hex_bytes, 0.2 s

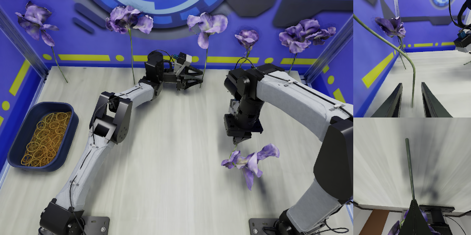R 188 612 262, -6 96 -26, 100 6 0, 1. L 91 628 543, 100 0 -7, -7 1 -100, 38. Camera 702, 0 87 50, 100 0 0

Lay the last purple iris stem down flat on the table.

7BA73583E91B77A6FCFFF80B81373C80080080095C
